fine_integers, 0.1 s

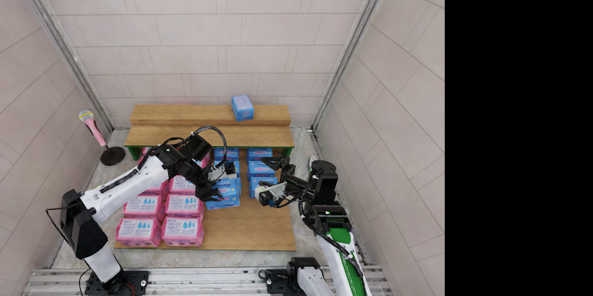R 262 -191 292, 65 72 -25, -36 -1 -93, 92. L 237 -50 209, -9 -62 -78, 99 4 -15, 57. Camera -105 -59 860, 64 0 -77, -1 -100 -1
26237,-19057,29182,-16161,8791,-3286,9245,23725,-5006,20893,17904,19687,-7708,5691

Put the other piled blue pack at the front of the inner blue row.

29179,-20841,29414,-14873,9975,-2512,9244,24055,-7033,17779,18834,19260,-6176,1585
